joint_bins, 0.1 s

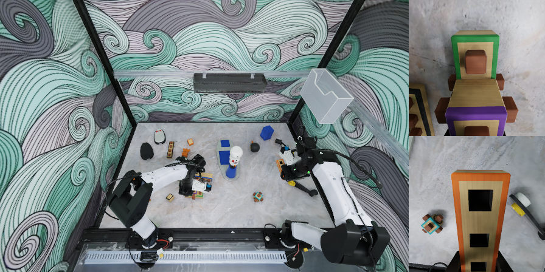R joints -5 68 64 -73 -3 -15, 227 -316 168, 24 4 -97, 17 -99 0, 30. L joints -39 92 58 -58 -4 54, 202 151 48, 2 7 -100, -100 6 -2, 31. Camera -138 68 869, 66 -1 -75, 0 -100 0

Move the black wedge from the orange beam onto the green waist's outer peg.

128 128 128 128 128 128 0 128 129 127 130 128 128 0
